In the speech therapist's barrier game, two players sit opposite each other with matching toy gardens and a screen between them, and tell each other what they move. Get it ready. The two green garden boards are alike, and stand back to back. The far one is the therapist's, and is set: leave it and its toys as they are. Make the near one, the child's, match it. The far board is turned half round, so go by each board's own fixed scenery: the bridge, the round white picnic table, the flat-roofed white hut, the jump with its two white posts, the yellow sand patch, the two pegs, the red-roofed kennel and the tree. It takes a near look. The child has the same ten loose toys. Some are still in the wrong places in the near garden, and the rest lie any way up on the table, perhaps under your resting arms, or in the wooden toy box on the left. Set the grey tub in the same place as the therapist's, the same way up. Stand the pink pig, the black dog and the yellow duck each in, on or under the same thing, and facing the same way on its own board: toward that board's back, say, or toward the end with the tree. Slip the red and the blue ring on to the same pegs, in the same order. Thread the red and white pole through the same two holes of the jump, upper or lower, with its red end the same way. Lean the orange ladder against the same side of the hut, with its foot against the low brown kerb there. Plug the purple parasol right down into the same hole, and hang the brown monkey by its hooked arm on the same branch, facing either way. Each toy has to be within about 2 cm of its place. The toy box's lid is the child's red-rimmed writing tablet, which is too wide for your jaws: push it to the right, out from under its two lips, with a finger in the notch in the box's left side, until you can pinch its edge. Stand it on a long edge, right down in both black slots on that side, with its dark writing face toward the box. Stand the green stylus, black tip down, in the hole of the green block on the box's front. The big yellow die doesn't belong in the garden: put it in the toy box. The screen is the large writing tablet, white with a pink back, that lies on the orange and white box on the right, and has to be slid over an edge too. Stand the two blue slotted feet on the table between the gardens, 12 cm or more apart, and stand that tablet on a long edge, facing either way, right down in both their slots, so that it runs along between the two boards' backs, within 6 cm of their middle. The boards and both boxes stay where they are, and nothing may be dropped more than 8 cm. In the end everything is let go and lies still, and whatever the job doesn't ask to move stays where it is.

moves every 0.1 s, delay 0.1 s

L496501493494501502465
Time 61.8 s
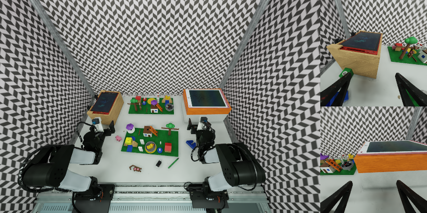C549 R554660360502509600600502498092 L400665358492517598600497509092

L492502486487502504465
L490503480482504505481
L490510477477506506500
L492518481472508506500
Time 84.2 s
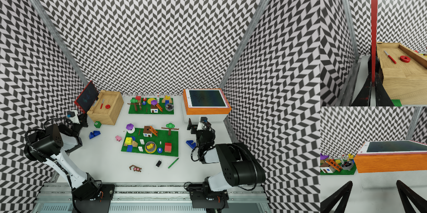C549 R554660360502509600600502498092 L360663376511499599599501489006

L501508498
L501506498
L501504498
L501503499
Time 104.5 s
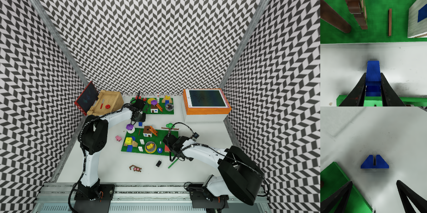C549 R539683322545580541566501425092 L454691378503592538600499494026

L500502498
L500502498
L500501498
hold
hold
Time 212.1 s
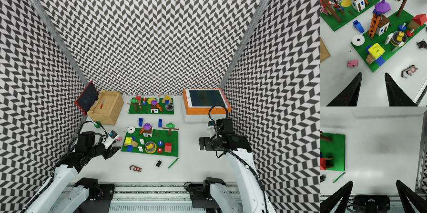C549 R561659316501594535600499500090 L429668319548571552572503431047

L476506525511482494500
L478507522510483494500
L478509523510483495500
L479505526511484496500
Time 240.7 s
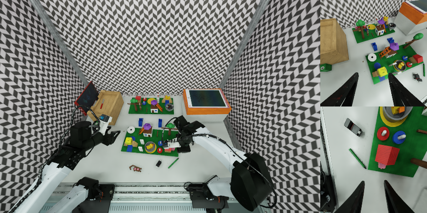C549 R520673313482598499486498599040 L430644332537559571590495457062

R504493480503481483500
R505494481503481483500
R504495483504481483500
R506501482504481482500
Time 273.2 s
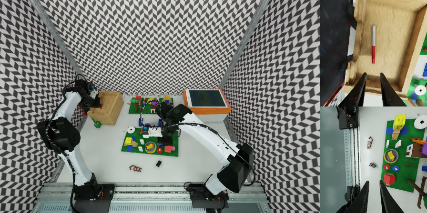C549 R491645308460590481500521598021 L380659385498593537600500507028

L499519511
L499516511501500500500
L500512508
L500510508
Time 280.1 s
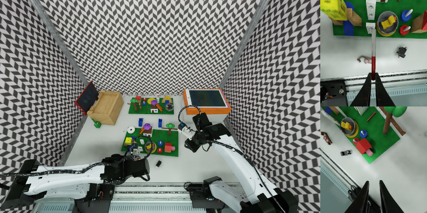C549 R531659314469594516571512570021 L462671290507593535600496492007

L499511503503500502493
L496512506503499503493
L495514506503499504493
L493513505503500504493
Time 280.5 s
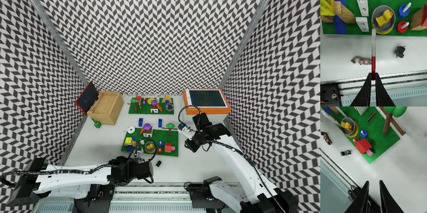C549 R531659314469594516571512570021 L465675290507593535599496491007

L493511505503500504493
L492510506503500504493
L492511506503500504493
L491511505503501505493
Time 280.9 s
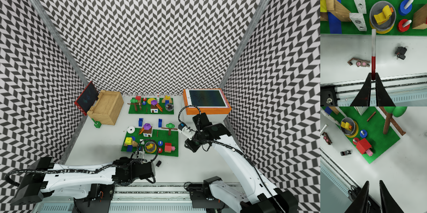C549 R531659314469594516571512570021 L467678290507593535599496491007

L490507505503501505493
L489504505503501504493
L488502505503500504493
L487502505503500504493
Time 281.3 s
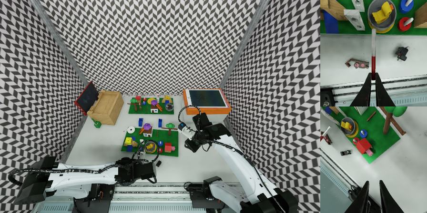C549 R531659314469594515571512570021 L467679290507593535599496490007

L487502504503500504493
L487502504503500504493
L488501504502500504493
L492499503
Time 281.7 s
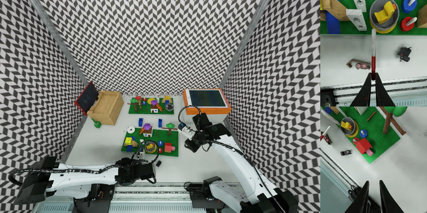C549 R531659314469594515571512570021 L466680291505593537599499490007

L496497502
L497498501
L498499500
hold
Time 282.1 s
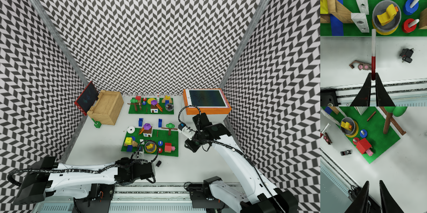C549 R531659314469594515571512570021 L465680292504593538599500490007

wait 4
L498498501499500499493
L495495502499500498493
L492496503
L492498502
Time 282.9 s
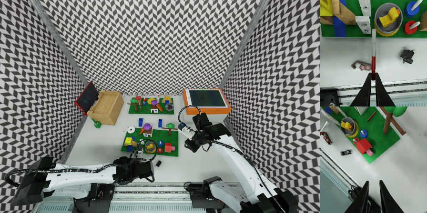C549 R531659314469594515571512570021 L464679292504592538600500490007

L494501500
L495503500
L496503500498501501493
L495504501
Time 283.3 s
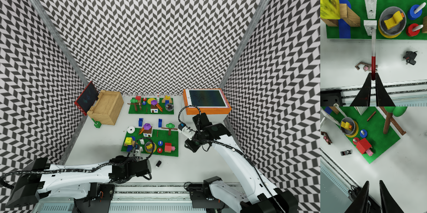C549 R531659314469594515571512570021 L460679294504592539600499491007

L497503500498500501493
L499503499
L502501498
L502501498
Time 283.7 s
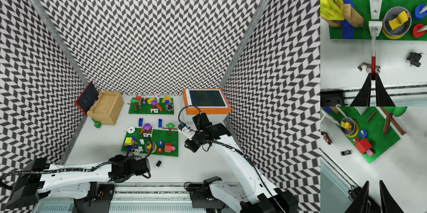C549 R531659314469594515571512570021 L459679295503592538600501491007

L502501498
L502501497
L502501497
L502501498
L502501498
L502501499
hold
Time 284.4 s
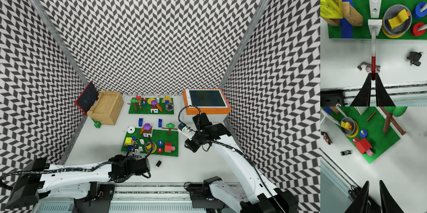C549 R531659314469594515571512570021 L459680294503593537600500491007

hold
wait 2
L502500501
hold
L502499501
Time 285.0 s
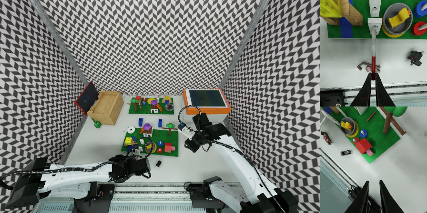C549 R531659314469594515571512570021 L459680294502593537600501491007

L502498501
L502498501
L502498501
L501498501
hold
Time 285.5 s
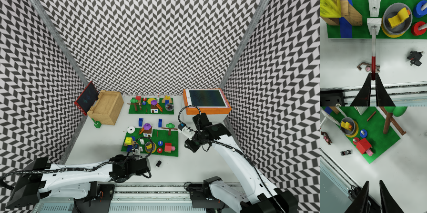C549 R531659314469594515571512570021 L459680294503593537600501491007

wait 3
L500500502
L501500504500501499493
L502500507
L503500508
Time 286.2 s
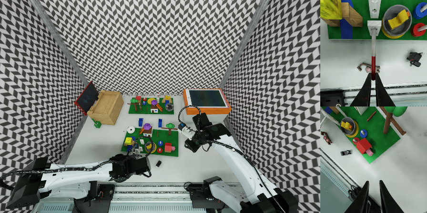C549 R531659314469594515571512570021 L459680295502593537600501491007

L503500506
L503501509
L503501508
L504501508
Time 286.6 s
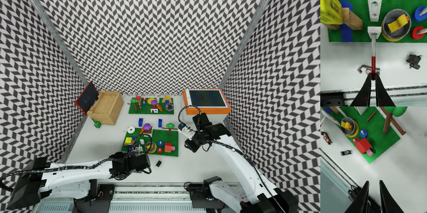C549 R531659314469594515571512570021 L459680297503593537600500491007

L504501508
L504501508
L504501508
L504500508
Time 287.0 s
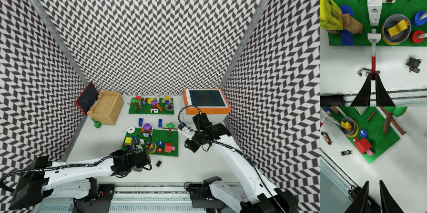C549 R531659314469594515571512570021 L459680300503593537600501491007

L504500508
L504500508
L504501508
L504501509
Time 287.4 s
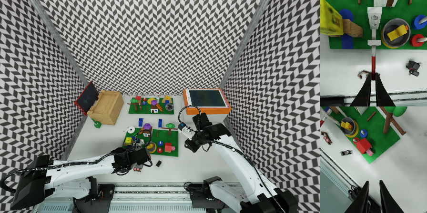C549 R531659314469594515571512570021 L460680302503593536600501491007

L504501509
L504500509
L504500509
L504500508
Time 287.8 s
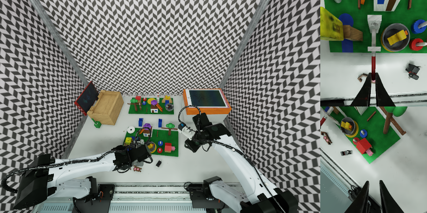C549 R531659314469594515571512570021 L460680305503593536600501491007

L504500509
L504500509
L504500509
L504500510
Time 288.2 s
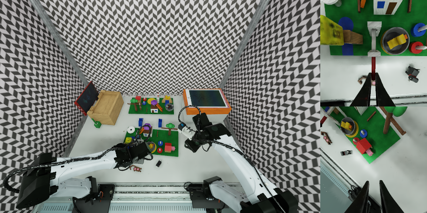C549 R531659314469594515571512570021 L460680307503593536600501490007

L504501511
L504501513
L500500500500500500493
L500500500500500500493
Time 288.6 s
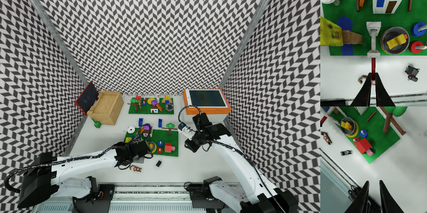C549 R531659314469594515571512570021 L460680307503594534599501489007

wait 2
L495501494501498501493
L490502486502497502493
L489503482503497502493
L488502480503497502493
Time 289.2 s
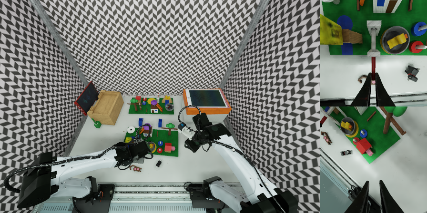C549 R531659314469594515571512570021 L460680307503594533600500490007

L489502482503497502493
L490502483503497502493
L490502483503497502493
L490502485503497501493
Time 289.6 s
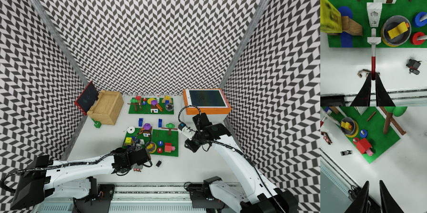C549 R531659314469594515571512570021 L460680301503594535600501490007

L491502488503497501493
L493501491503498501493
L496501492502498500493
L498500493
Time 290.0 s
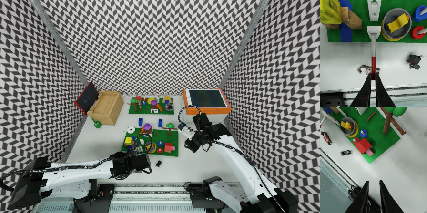C549 R531659314469594515571512570021 L459680297503593536600500491007

L499500493502499500493
L498500495
L498500497
L497500499
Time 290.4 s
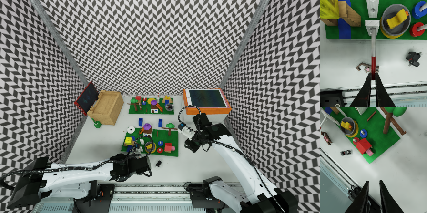C549 R531659314469594515571512570021 L460680295503593536600500491007

L497499500
L497499500
L497500500
L497500500
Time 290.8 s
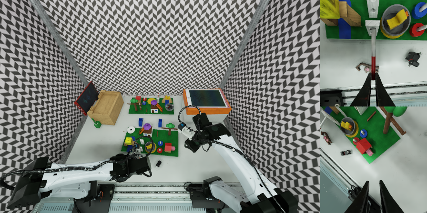C549 R531659314469594515571512570021 L460680295503593536600500491007

L497500500
L497500499
L497501499
L498501499
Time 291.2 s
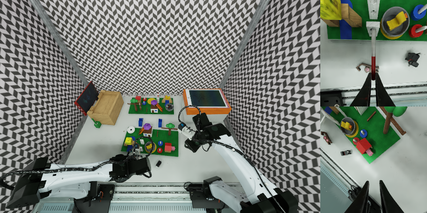C549 R531659314469594515571512570021 L460679295503593538600500492007

L498501500
L500501500
hold
L501501503499501499493
L502501505499502499493
L502501506499503499493
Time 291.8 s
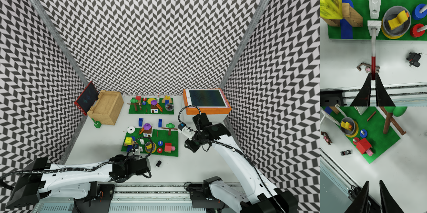C549 R531659314469594515571512570021 L459680295503593538600500492007

L504500507499503499493
L505500509499502498493
L507499510
L508499512
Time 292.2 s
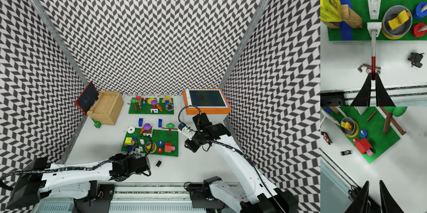C549 R531659314469594515571512570021 L459680296503593537599501489007

L508499512
L509499513
L509499510
L509498510
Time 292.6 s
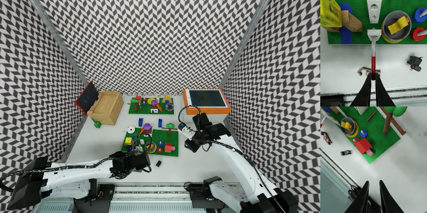C549 R531659314469594515571512570021 L459680299503593537599501489007

L509498510
L510498512
L510498512
L510498512499502497493
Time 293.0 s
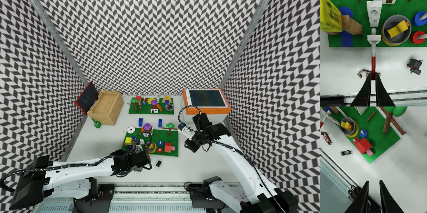C549 R531659314469594515571512570021 L459680301503593537599501490007

L511498512499502497493
L511498512499502497493
L512498512499501497493
L512497512498501497493
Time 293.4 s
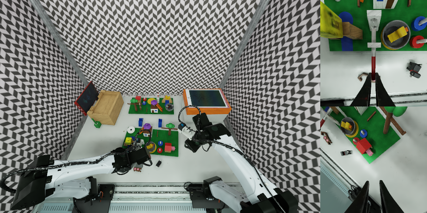C549 R531659314469594515571512570021 L460680303503593538599501489007

L513497512498501497493
L513496512499502496493
L513496512499502496493
L513496509499502496493
